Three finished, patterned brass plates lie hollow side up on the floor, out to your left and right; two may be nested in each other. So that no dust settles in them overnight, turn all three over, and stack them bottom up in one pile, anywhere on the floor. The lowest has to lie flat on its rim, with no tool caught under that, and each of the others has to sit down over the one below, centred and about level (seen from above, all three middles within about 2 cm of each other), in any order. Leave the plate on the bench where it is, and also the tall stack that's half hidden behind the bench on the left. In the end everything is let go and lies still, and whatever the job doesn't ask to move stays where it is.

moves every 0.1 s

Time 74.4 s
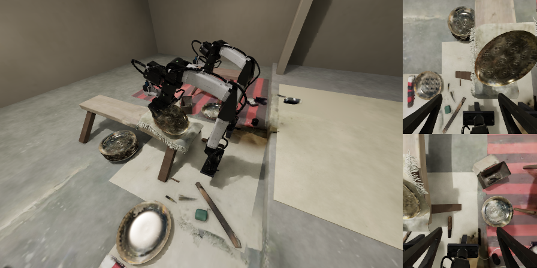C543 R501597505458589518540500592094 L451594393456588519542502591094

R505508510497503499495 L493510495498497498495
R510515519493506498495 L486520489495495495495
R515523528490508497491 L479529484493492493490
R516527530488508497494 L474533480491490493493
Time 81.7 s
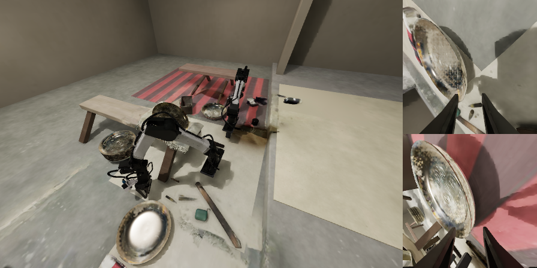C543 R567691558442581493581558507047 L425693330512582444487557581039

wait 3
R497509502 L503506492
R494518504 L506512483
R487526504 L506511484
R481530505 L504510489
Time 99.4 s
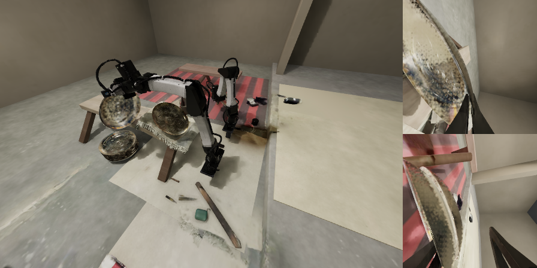C543 R559648557562514577522402500069 L387581426417535543474407526004

R487569464472495495519
R489571461472496495519
R494567464471496492511
R502560468472497490500
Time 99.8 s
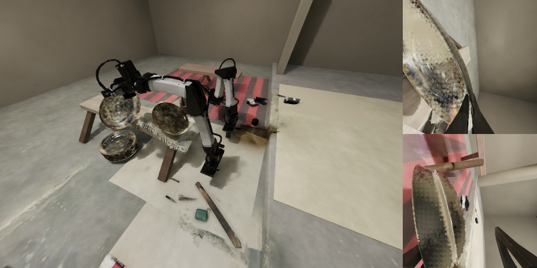C543 R552656552558520579527404505088 L387581426417535543474407526004

R505559467473499490506
R502566462473499491506
R504562464472498489500
R510551468474499487500
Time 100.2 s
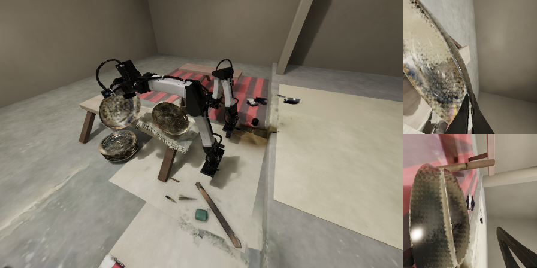C543 R548664549556526579530405510094 L387581426417535543474407526004

R512551469476500489500
R509560468476500490500
R510560468475499488500
R512563466474499488500
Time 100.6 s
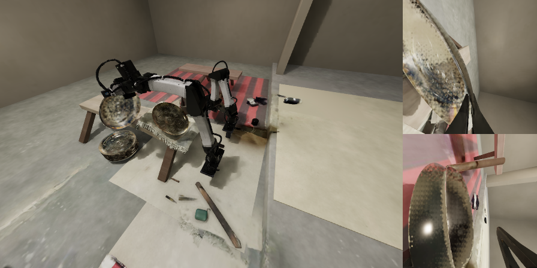C543 R546673547555530578532406513094 L387581426417535543474407526004

R514563467475499489500
R516555470477500489500
R519553469477500488500
R521549470478500488500
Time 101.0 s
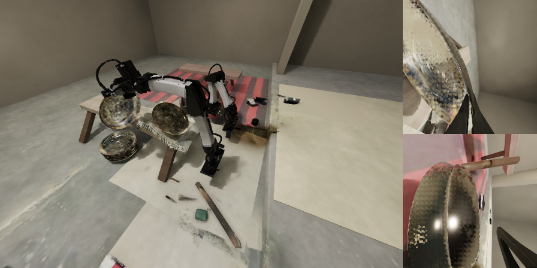C543 R544684546553535577534408518094 L387581426417535543474407526004

R519544468476500490500
R516536464474499492500
R513528459472499495500
R509527455469499497500
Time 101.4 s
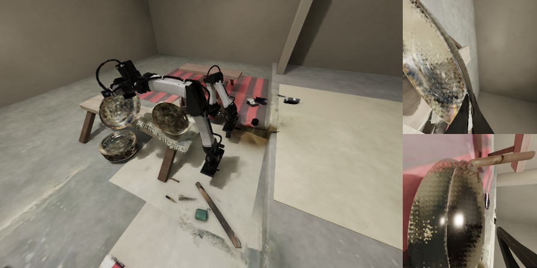C543 R544689543552542575538411524094 L387581426417535543474407526004

R502523451468498498500
R497521447469497499500
R496522441469498498500
R500521436468499496500
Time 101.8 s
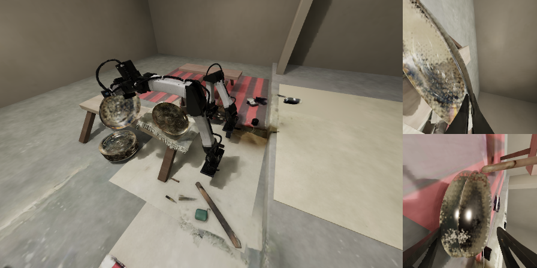C543 R533691538541555573548419533094 L387581426417535543474407526004

R509503439468500494495
R520489439465500492495
R531480435462500488490
R538495437463499483490
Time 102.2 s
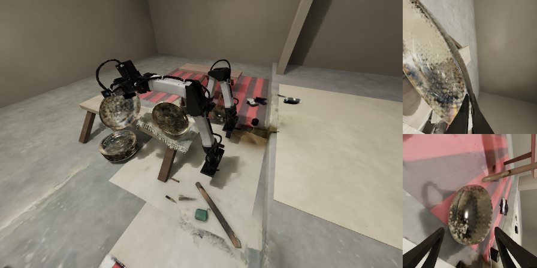C543 R524679536530562572561429536084 L387581426417535543474407526004

R543513438464498478490
R546523442466498476490
R546526448468499476490
R540508444468498480490
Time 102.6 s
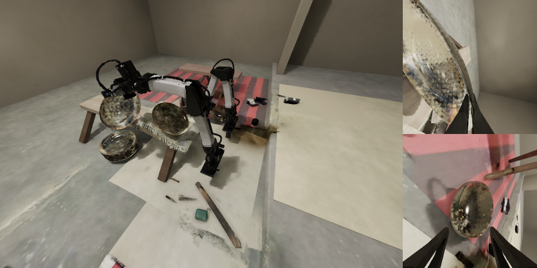C543 R525678532530567568559431541069 L387581426417536543474407526004

R533492439467498483490
R528477435466497485490
R527473433465497485493
R539492436465498480500
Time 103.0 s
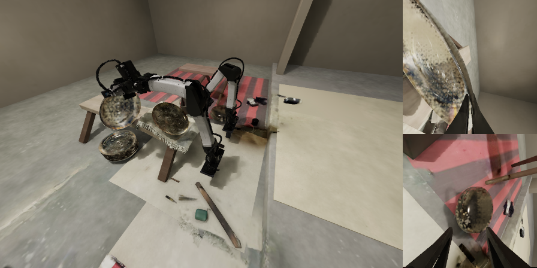C543 R518665528520572567565439546058 L387581426417536543474407526004

R549510439465499475500
R553520444468499473500
R552523448470499474500
R543506445470499478500
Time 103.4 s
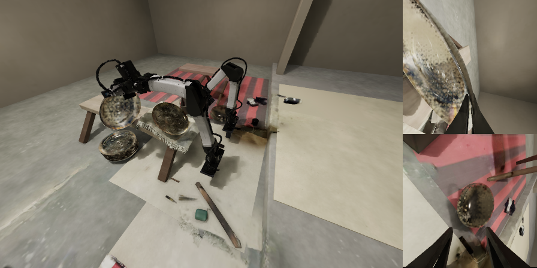C543 R519664525521576562563441550057 L387581426417536543474407526004

R542505447471499478500
R541505449472499479500
R545513452473499477500
R549519453473499475500
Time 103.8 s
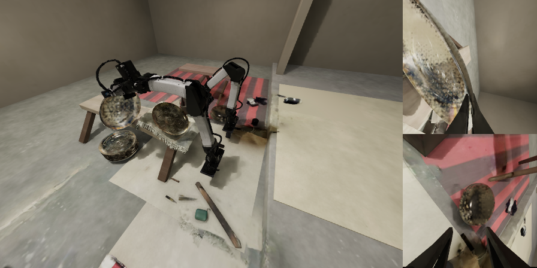C543 R518660523519577560564444552057 L387581426417536543474407526004

R548518454474499476500
R546518455474499476500
R545517457476499477500
R545514461478499477500
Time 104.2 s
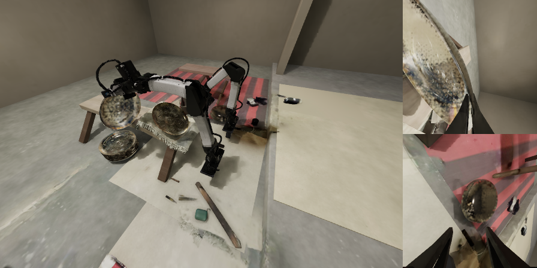C543 R519662520520581555562446557057 L387581426417536543474407526004

R544512466481499478500
R543509470484500479500
R540507474486500480500
R537504478489500481500
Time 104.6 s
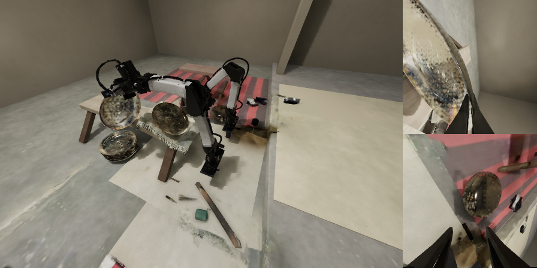C543 R522664516525584548559447561057 L387581426417536543474407526004

R532502482491500483500
R527500485493500486500
R522498488494500488500
R518498491495500491500
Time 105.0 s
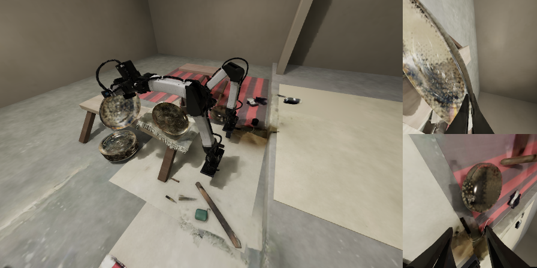C543 R527665514531584545555446564057 L387581426417535543474407526004

R515498493496500492500
R511498495498500494500
R507498497499500496500
R504498499
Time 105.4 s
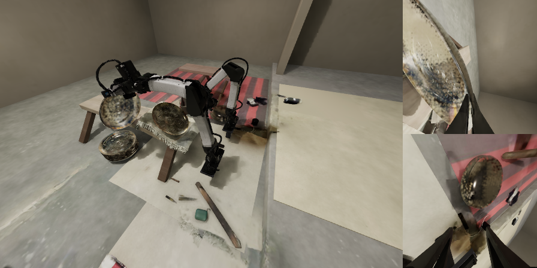C543 R530665512535583542552445565057 L387581426417535543474407526004

R501499501
hold
R499499502
R499499502
R499499502
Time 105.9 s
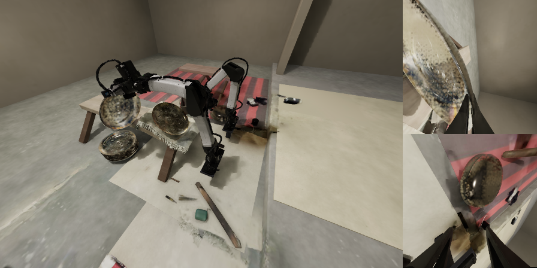C543 R530665512536583542552445565057 L387581426417535543474407526004

R499499502
hold
hold
hold
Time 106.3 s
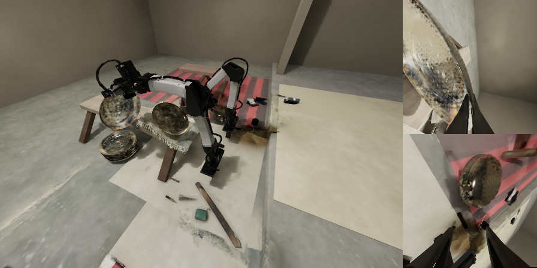C543 R530664512536583542551444565057 L387581426417535543474407526004

hold
R496501507496500503495
R494502513492501505495
R493503521486501509490
R488504527482501513490
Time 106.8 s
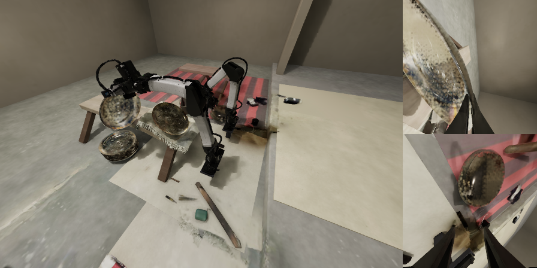C543 R532665516537586535555449566047 L387581426417535543474407526004

R487507531479498517490
R487510532477496519490
R490513532477494522490
R491515533478493525490
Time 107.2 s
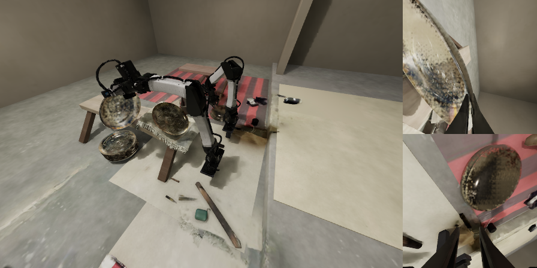C543 R534668525528595513564472572032 L387581426417535543474407526004

R493515531479491527490
R494515530481491529490
R495513527484491530490
R496511523485491530490
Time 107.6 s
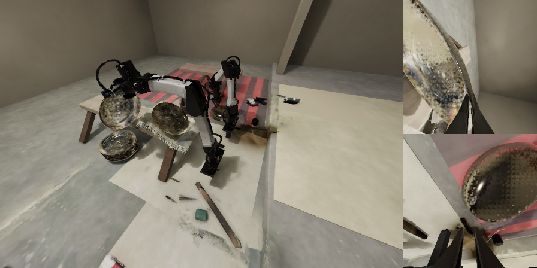C543 R539674534509599493567499574018 L387581426417535543474407526004

R496511518488492529490
R496511514490492527492
R495515507492493523494
R493518505494494520495
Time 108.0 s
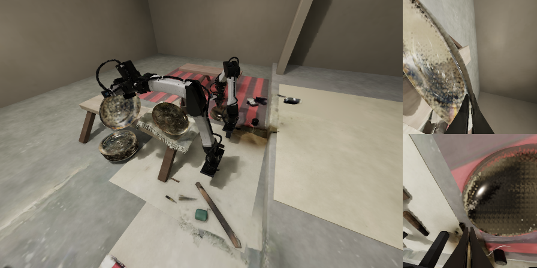C543 R542680537492598482563519575002 L387581426417535543474407526004

R490512504497495516500
R488510507500497513500
R487510511503498511500
R488513512504498510500
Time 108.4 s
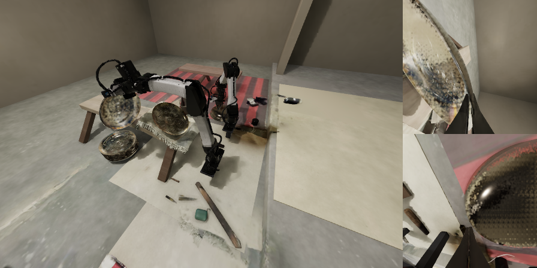C543 R542684537487597478561525575000 L387581426417535543474407526004

R490515510503499509500
R490513508503499509500
R491512506502499509500
R491511504502499509500
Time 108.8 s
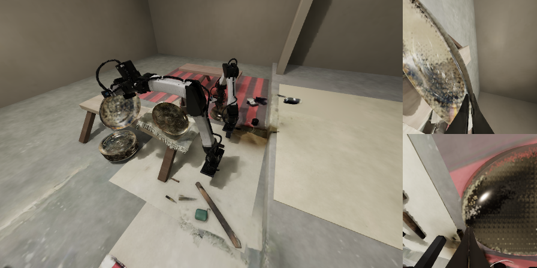C543 R541688538487597480560524576000 L387581426417535543474407526004

R492512502501499508500
R492511501501499508500
R492510502500499508500
R492507501500499508500
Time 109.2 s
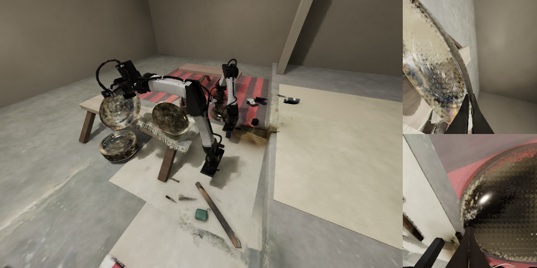C543 R541690538487597480560524576000 L387581426417535543474407526004

R492505501500499508500
R492504502501500508500
R492504502501500508500
R492504502501500508500
R492504502501500508500
R492504502501499507500
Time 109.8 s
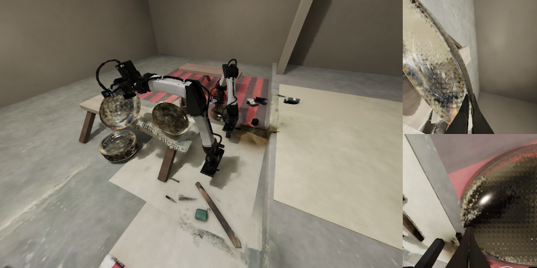C543 R541690538484597480559526576000 L387581426417535543474407526004

R493503502501499506500
R495502502501499504500
R498501502
hold
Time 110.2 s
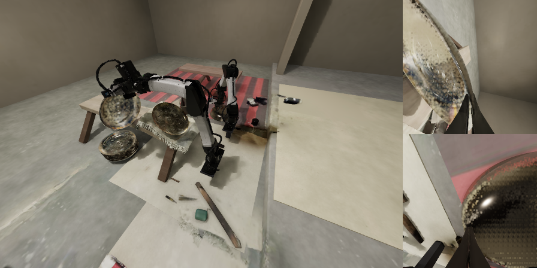C543 R539691539480596480558528577000 L387581426417535543474407526004

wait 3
R500502500
R500505500
R499507499
R497508497
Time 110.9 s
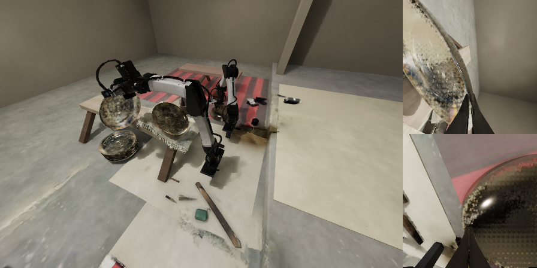C543 R539692539478596481557528577000 L387581426417535543474407526004

R495507495 L506501512502503500497
R494505494 L512503523503505499497
R493505493 L518504533504508497497
R491506491 L525501543505510497497
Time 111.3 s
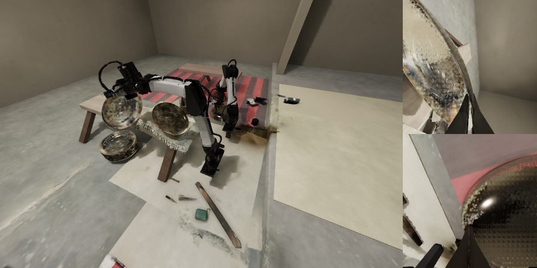C543 R538693539478596481557528577000 L388583431419536546474407527004

R491506489 L525499540505510497497
R491506488 L527500539505510496497
R491507489 L530501537505511495497
R490507488 L533502539505511495497
